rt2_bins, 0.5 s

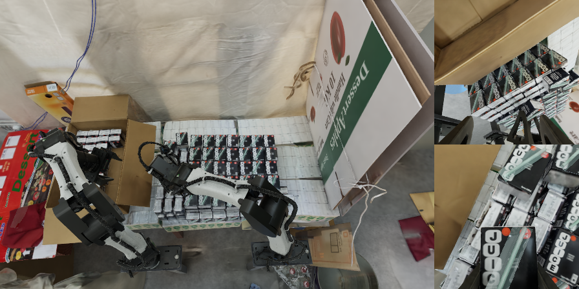R 281 151 113, 51 22 -83, 40 -92 0, 48. L 278 349 176, 19 -39 -90, 85 -40 35, 68. Camera -81 3 967, 49 -2 -87, -4 -100 0

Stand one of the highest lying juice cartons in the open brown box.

0 136 106 130 140 116 195 144 141 87 132 100 88 81 71
